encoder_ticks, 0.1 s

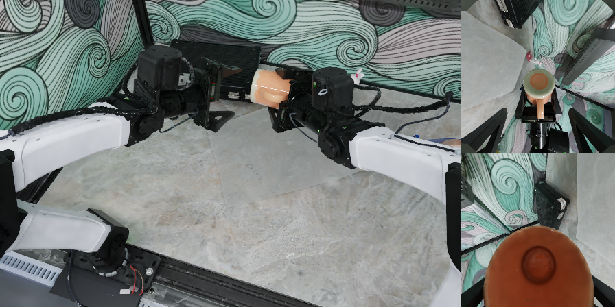R joints 40 107 69 18 -5 106, 413 59 202, 67 67 -31, -42 0 -91, 84. L joints -15 68 41 4 21 -97, 350 148 228, 74 -57 -35, 42 0 91, 95. Camera -133 -1 703, 56 18 -81, 30 -95 0
2506,3265,2831,2258,1988,3256,84,1880,2822,2517,2099,2287,948,95

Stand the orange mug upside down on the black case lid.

2506,3264,2831,2257,1988,3256,43,1871,2843,2521,2114,2278,944,96
